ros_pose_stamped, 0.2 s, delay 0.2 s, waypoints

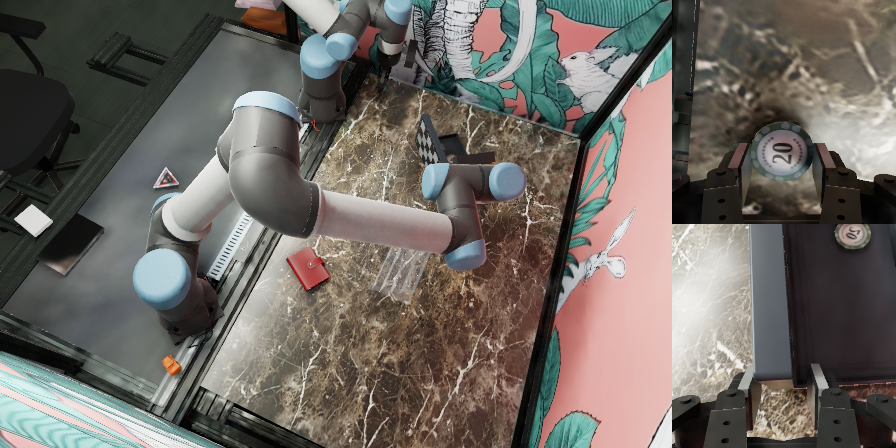R 490 176 114, -30 35 -89, 80 59 -4, 28. L 142 516 32, -7 -2 -100, 23 -97 0, 36. Camera 488 -523 1135, -20 42 -89, 90 44 0
right_pose: {position: {x: 0.4902, y: 0.1757, z: 0.1144}, orientation: {x: -0.442, y: -0.865, z: -0.091, w: 0.222}}
right_gripper: {position: 0.0280}
left_pose: {position: {x: 0.1416, y: 0.5164, z: 0.0323}, orientation: {x: 0.992, y: 0.118, z: -0.035, w: 0.005}}
left_gripper: {position: 0.0361}

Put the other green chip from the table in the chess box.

right_pose: {position: {x: 0.4899, y: 0.1754, z: 0.1148}, orientation: {x: -0.443, y: -0.864, z: -0.093, w: 0.222}}
right_gripper: {position: 0.0283}
left_pose: {position: {x: 0.1532, y: 0.5155, z: 0.0623}, orientation: {x: 0.992, y: 0.118, z: -0.034, w: 0.007}}
left_gripper: {position: 0.0254}
